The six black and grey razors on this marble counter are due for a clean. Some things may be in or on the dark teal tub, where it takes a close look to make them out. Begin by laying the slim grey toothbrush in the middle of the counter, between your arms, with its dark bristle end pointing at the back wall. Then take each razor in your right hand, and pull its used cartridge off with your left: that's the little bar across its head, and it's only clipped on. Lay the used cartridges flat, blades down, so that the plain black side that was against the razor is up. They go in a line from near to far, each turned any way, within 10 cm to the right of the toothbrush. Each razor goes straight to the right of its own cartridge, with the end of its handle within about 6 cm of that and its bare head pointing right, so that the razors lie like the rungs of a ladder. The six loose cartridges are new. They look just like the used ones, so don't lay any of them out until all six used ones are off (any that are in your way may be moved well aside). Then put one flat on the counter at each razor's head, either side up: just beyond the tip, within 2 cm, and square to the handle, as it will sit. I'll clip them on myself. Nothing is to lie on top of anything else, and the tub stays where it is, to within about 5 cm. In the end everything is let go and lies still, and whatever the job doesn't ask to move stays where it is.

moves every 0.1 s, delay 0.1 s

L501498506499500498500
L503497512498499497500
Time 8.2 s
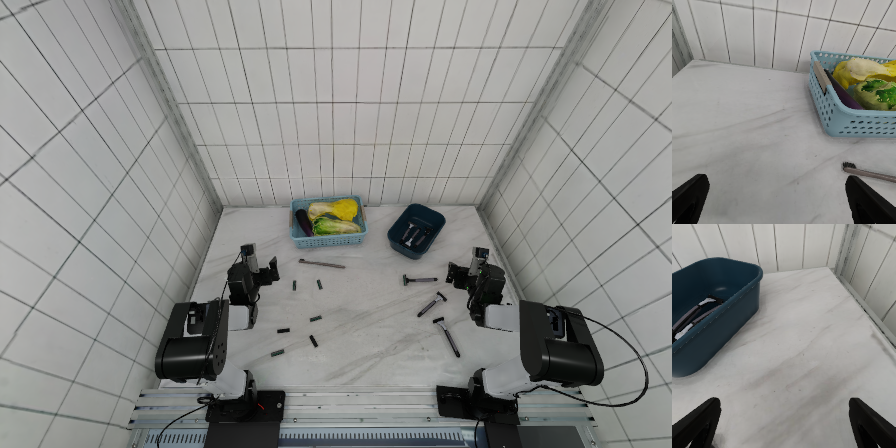C549 R610703380512544589599505484093 L440696383503532595600492499092

L506492525495499493460
L509489536492498490460
L509494530491498490472
L511497527488497489492
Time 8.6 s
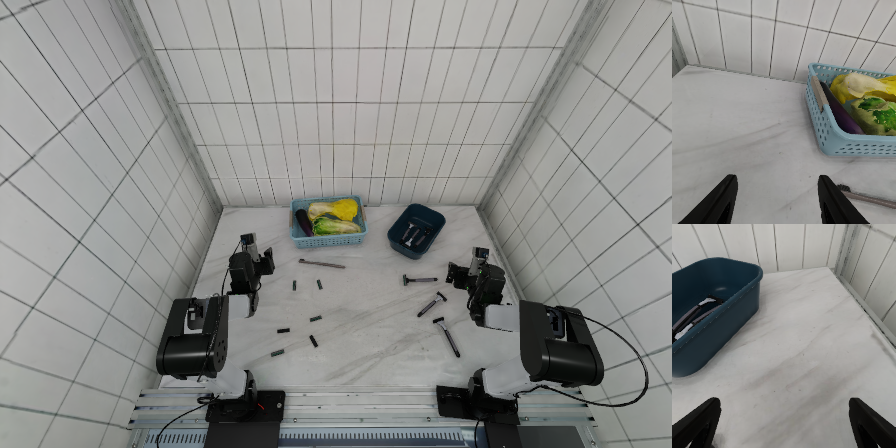C549 R610703380512544589599505484093 L441689393505532594599485500051

L512501524485496487500
L514497528484496487500
L519489531483494485500
L523487530479493483500
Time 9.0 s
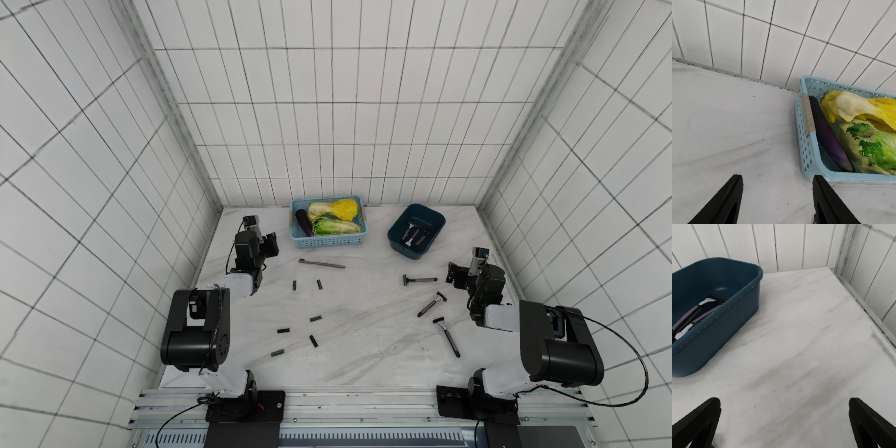C549 R610703380512544589599505484093 L445684402506539592597476504047

L527486525477491482500
L528487517475490481500
L527492505472488482500
L526496498471487483500
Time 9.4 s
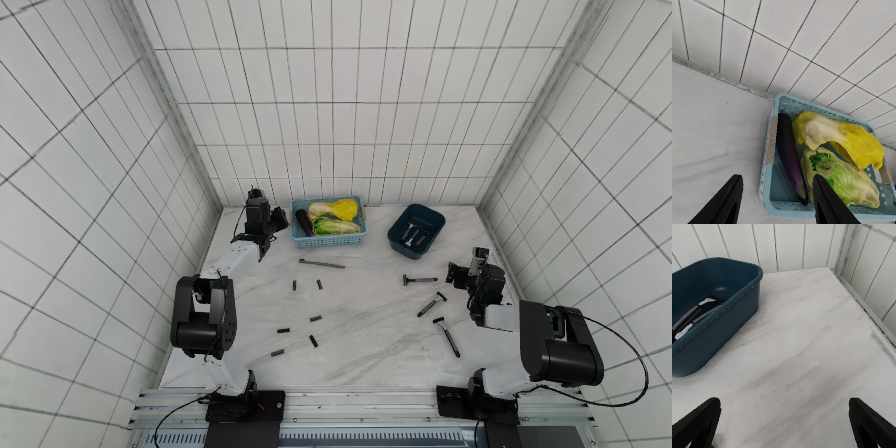C549 R610703380512544589599505484093 L455670415509551586590458515047

L526500489470486484500
L526504484470485486500
L526510477470484487500
L525513474471483489500
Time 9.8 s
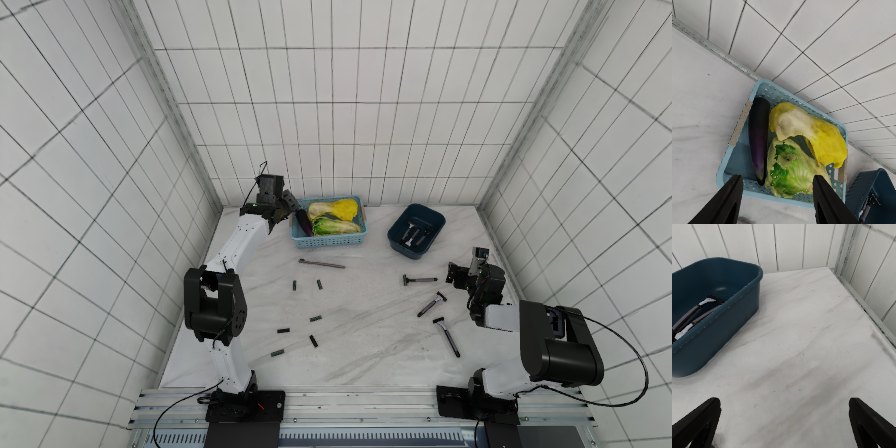C549 R610703380512544589599505484093 L466663416510565575579449533047

L524520470471481490500
L522523469471480492500
L521530468472479494500
L521534467473478496500
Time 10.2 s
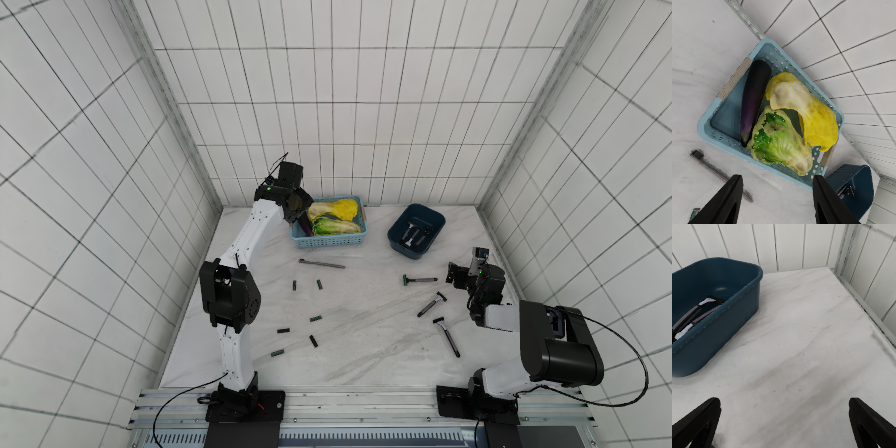C549 R610703380512544589599505484093 L475664411509577563569450552047

L520540467474477498500
L520543469476477499500
L510535475481481501500
L508536476483482503500
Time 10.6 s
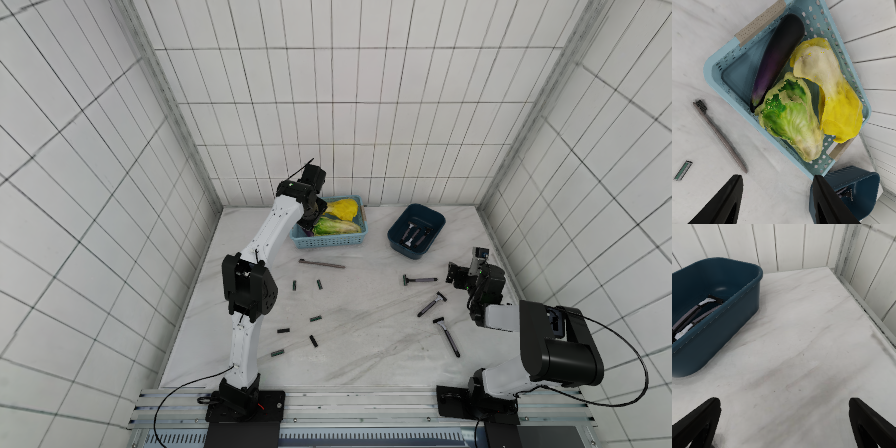C549 R610703380512544589599505484093 L485675404503589545554461575047

L508536478485482504500
L509535480486483504500
L513540479486483505500
L512542478487483506500
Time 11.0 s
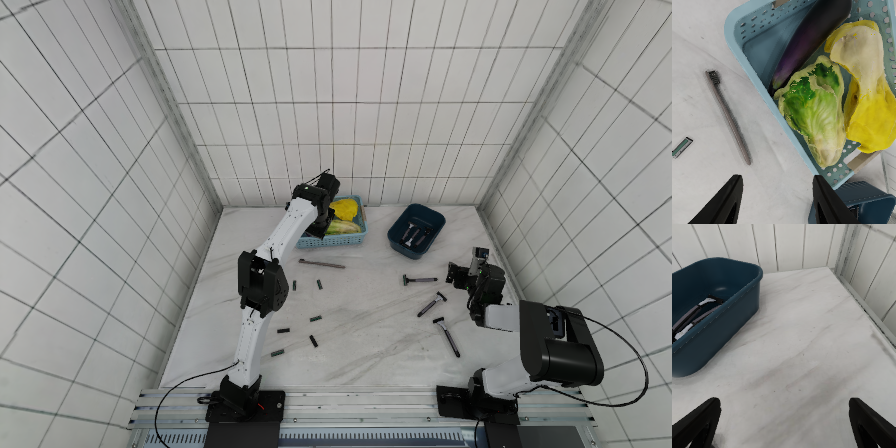C549 R610703380512544589599505484093 L491684401497594535543469585047

L509540478488483507500
L503530481490487507500
L501525483492488507500
L498521485493490507500
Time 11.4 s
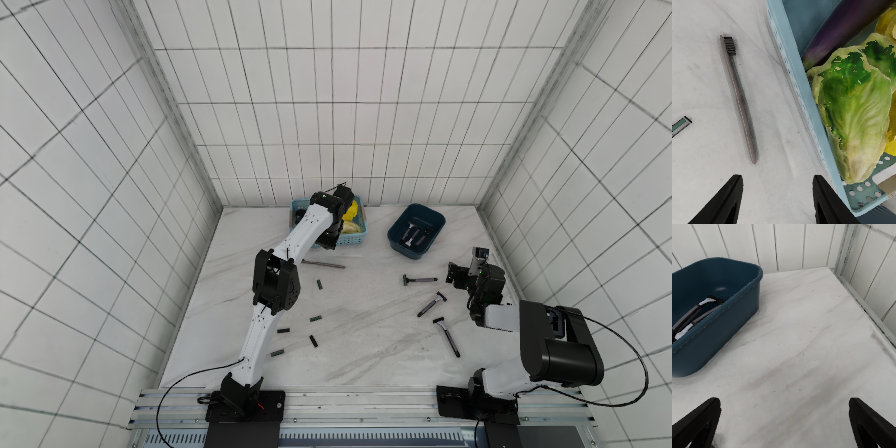C549 R610703380512544589599505484093 L495693397492596528534477591047

L498520485493491507500
L499521485493492507500
L498519485493493507500
L496516485494495507500
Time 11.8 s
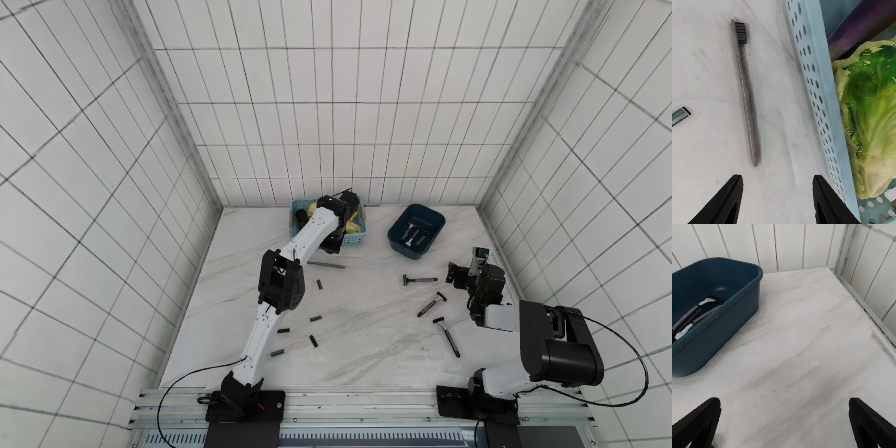C549 R610703380512544589599505484093 L498699396488596524527480594047

L495513486494495507500
L495513486494496507500
L495515486494496507500
L495516486493496507500
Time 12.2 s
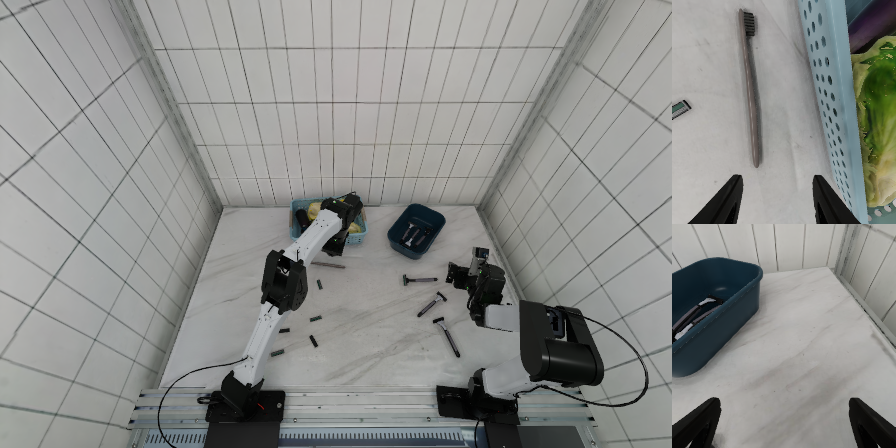C549 R610703380512544589599505484093 L499700395486596524524480595047

L494513486494497507500
L492511487494498507500
L491509488494498506500
L491508488494499506500
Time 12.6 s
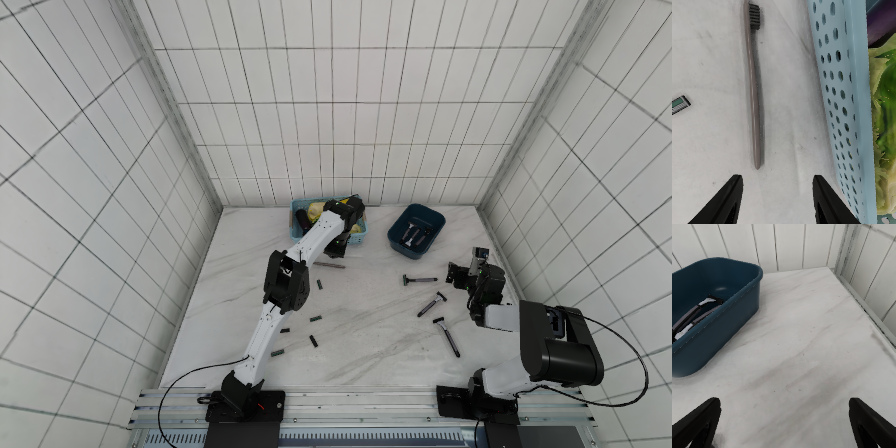C549 R610703380512544589599505484093 L500702394485596523522481596047

L491508488494499506500
L491508488494499506500
L492508489494499506500
L494506491496500504500
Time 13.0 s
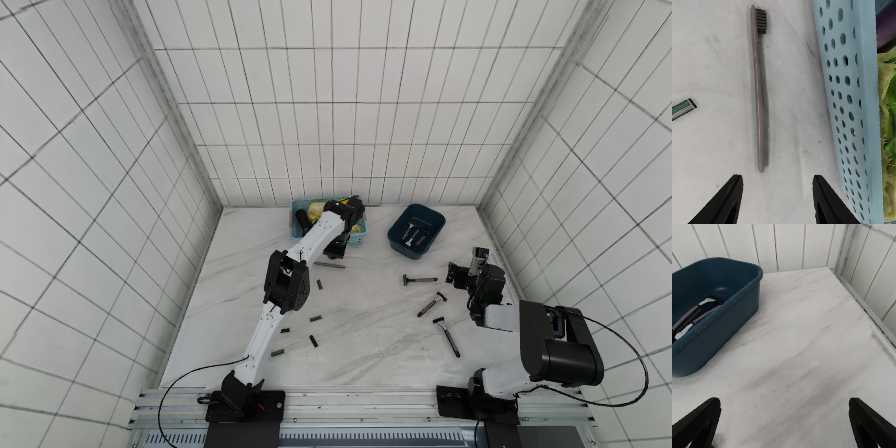C549 R610703380512544589599505484093 L498704393482596519521485596047

L497502495498500502500
L499498497
L499497499
L499497499
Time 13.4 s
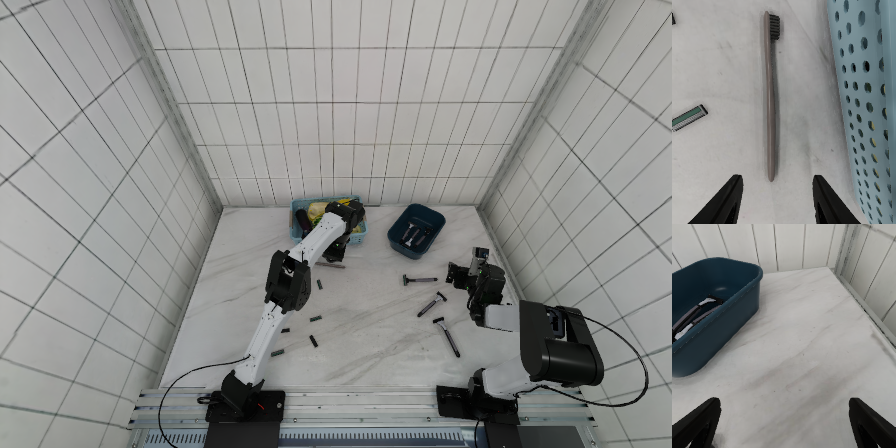C549 R610703380512544589599505484093 L497705392480596517522487597047

L500497499
L500497500
L501495501
L501494502
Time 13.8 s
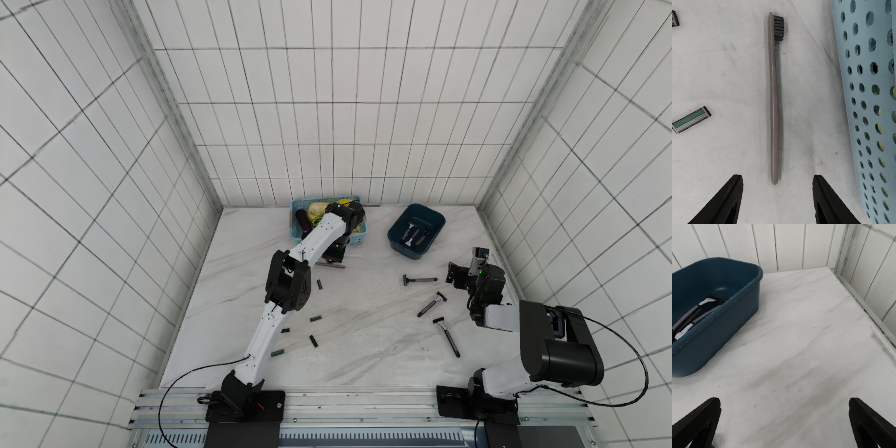C549 R610703380512544589599505484093 L497706391479596516522488597047

L501494502
L501497502
L500501503501500500500
L499509504500499501484
L498518506500499501484
L496526507499498502491
L495532507498498503500
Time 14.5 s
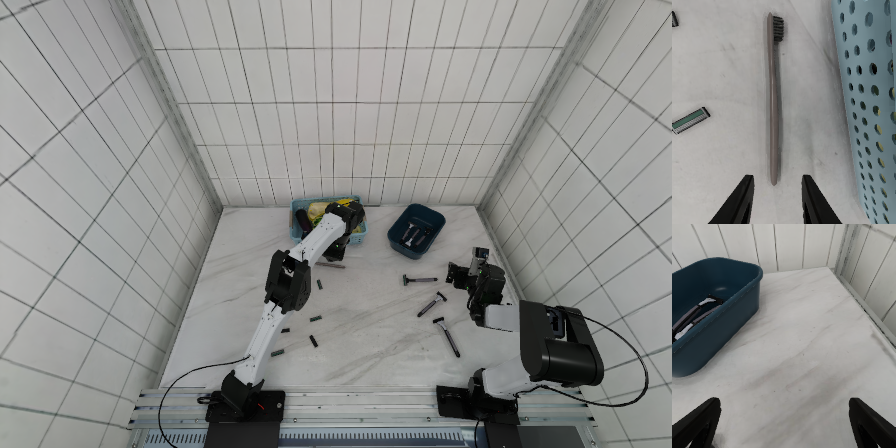C549 R610703380512544589599505484093 L497707391479596517522488597032

L495532506498498503500
L495535504496498504500
L494534503495498504500
L495532503495498503500
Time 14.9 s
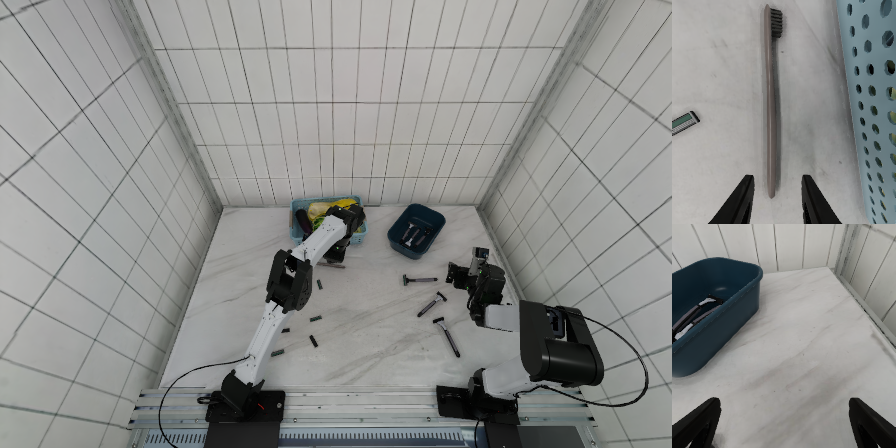C549 R610703380512544589599505484093 L497712392477596516521489597032

L495525504496499503500
L494521504496499502500
L494520503496499502500
L493521501495499503500
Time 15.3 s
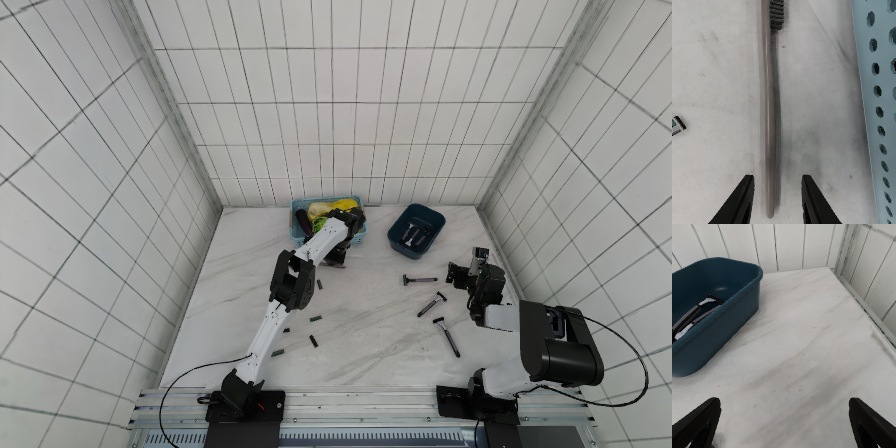C549 R610703380512544589599505484093 L497715393476596515521490597032

L493522499494499503500
L494521499494499503500
L494518498495499503500
L494516498495499502500
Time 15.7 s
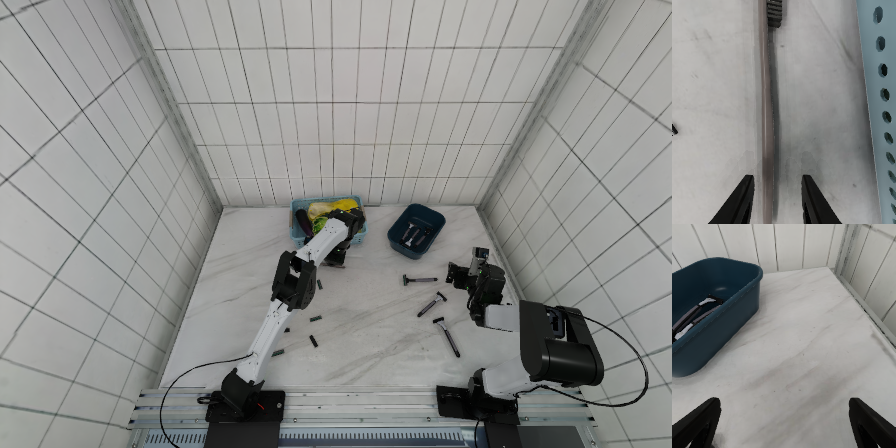C549 R610703380512544589599505484093 L497717393475596513521492598032

L493515498496499502500
L494515499496499502500
L494515499496499502500
L495514499497500502500
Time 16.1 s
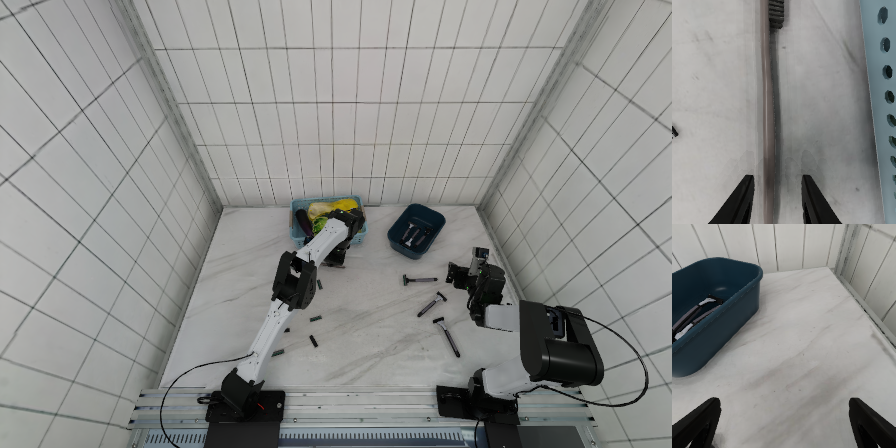C549 R610703380512544589599505484093 L496718393474596512520494598032

L496509498
L499503498
L500502499
hold
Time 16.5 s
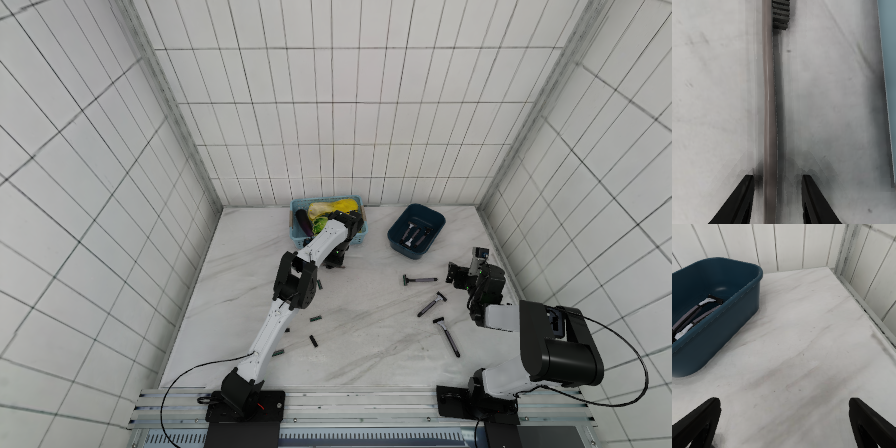C549 R610703380512544589599505484093 L495721393473596509520496598032

hold
hold
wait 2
L501500500500500500469
L501500500500500500469
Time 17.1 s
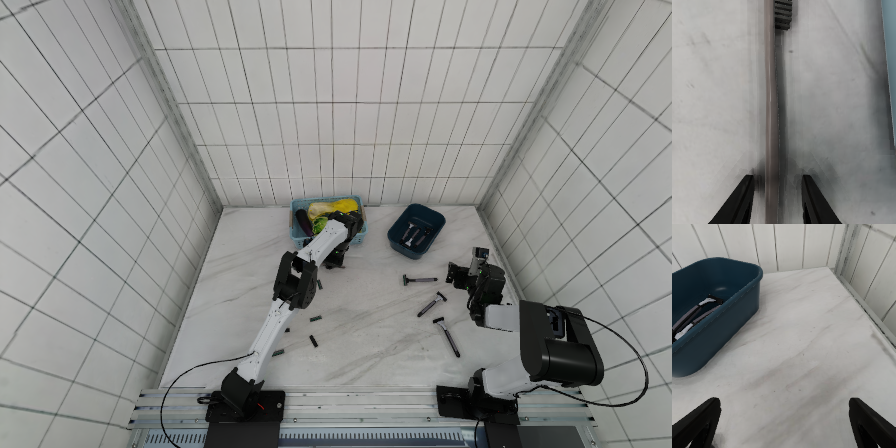C549 R610703380512544589599505484093 L495721393473596509520497598014

L501500501500500500487
L501500501500500500494
L501500501500500500494
L501500500500500500494
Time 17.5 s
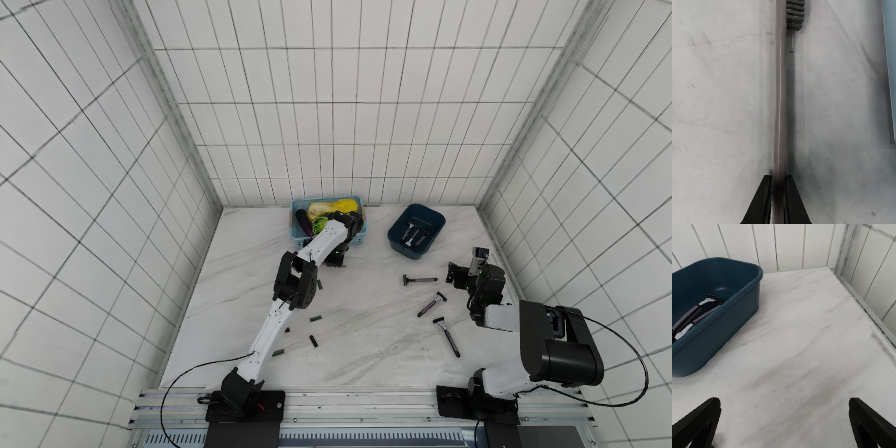C549 R610703380512544589599505484093 L495721393473596509520496598008

R498501500499499498500 L501496500501501499494
R497501500498498497500 L502492499
R492503499496495493460 L506487497501504498494
R489504498494492489460 L511481494502507498494
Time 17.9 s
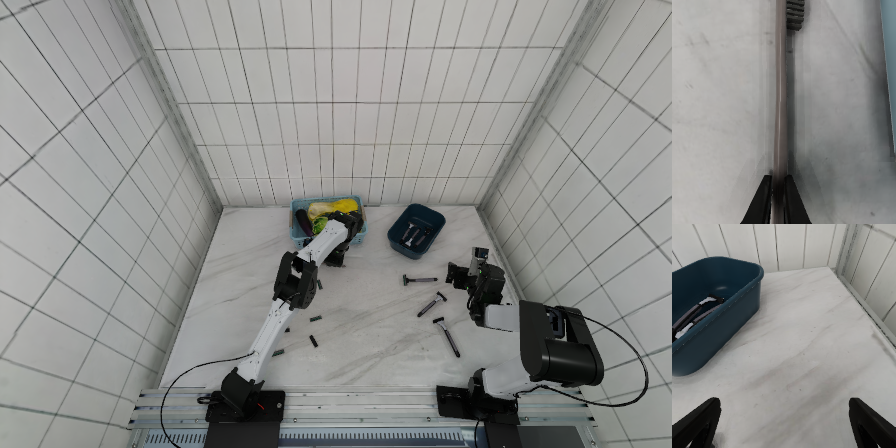C549 R609704379511545588599504486074 L495721393472596509520496598008

R485503498492489484472 L518478488502513497494
R485502497491487480493 L527474483503519496494
R484500498491486478500 L534472481504524495494
R485500498491486478500 L538472482505527493494
